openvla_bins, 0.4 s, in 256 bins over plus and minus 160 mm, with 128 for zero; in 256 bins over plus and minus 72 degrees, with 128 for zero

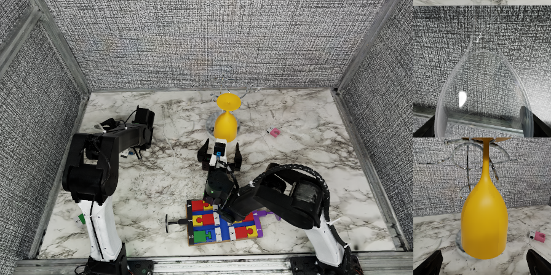R 52 24 839, 18 -83 52, 98 15 -10, 93. L -383 -1 860, -99 -5 16, -13 84 -52, 80. Camera 844, 0 -57 -82

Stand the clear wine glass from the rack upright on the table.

128 128 128 128 128 128 255 129 127 127 129 128 128 188
